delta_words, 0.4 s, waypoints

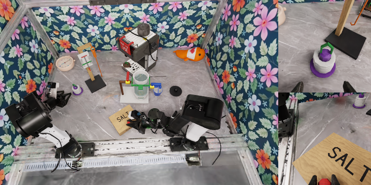R -64 802 300, -93 35 14, 17 6 98, 16. L -454 793 488, 36 42 83, 93 -10 -35, 51. Camera 875, -1 85 53, 100 1 0

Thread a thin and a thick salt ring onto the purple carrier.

R right 1 down 3 away 2 tipaway 3 cw 2 tipleft 4 close 14 L right 2 down 3 away 7 tipaway 17 cw 8 tipright 1 close 6
